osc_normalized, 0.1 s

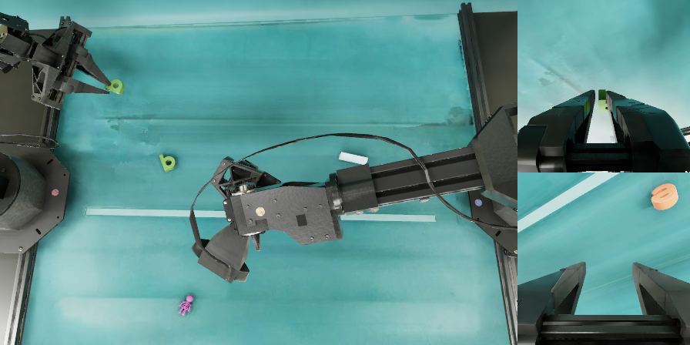R 4 0 83, 34 -12 -93, 51 86 8, 36. L 216 321 50, -3 -55 -83, 93 -33 18, 6. Camera -137 11 692, 27 1 -96, 0 -100 -1

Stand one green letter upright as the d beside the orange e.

[0.013, -0.063, 0.008, 0.019, 0.042, -0.100, -0.28, -0.016, -0.033, 0.006, -0.022, -0.033, -0.105, 1.00]
